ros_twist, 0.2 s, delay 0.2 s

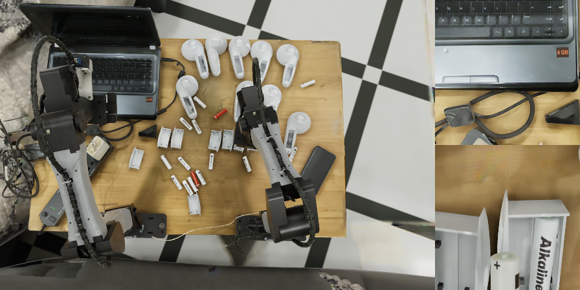R 242 -135 56, 1 3 -100, -13 -99 -3, 10. L 277 248 306, 48 2 -88, -1 -100 -2, 93. Camera -17 -50 1263, 20 1 -98, 2 -100 0

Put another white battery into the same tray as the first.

right_twist: {linear: {x: -0.002, y: -0.002, z: -0.002}, angular: {x: 0.01, y: 0.01, z: 0.03}}
right_gripper: {position: 0.005}
left_twist: {linear: {x: 0.000, y: 0.000, z: 0.000}, angular: {x: 0.00, y: 0.00, z: 0.00}}
left_gripper: {position: 0.093}
